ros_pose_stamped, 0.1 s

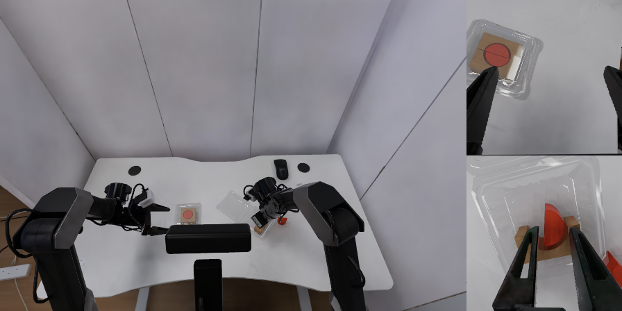R 365 -139 50, 24 19 -95, 63 -78 0, 25. L 324 190 133, 16 -85 -50, -92 -31 23, 88. Camera -46 -36 891, 66 0 -75, 0 -100 0
right_pose: {position: {x: 0.3655, y: -0.1387, z: 0.0503}, orientation: {x: -0.932, y: -0.328, z: -0.145, w: 0.052}}
right_gripper: {position: 0.0255}
left_pose: {position: {x: 0.3235, y: 0.1902, z: 0.1330}, orientation: {x: 0.736, y: -0.459, z: 0.335, w: 0.368}}
left_gripper: {position: 0.0879}

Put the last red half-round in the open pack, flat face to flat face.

right_pose: {position: {x: 0.3664, y: -0.1410, z: 0.0736}, orientation: {x: -0.930, y: -0.331, z: -0.148, w: 0.051}}
right_gripper: {position: 0.0346}
left_pose: {position: {x: 0.3235, y: 0.1902, z: 0.1328}, orientation: {x: 0.736, y: -0.459, z: 0.335, w: 0.367}}
left_gripper: {position: 0.0883}
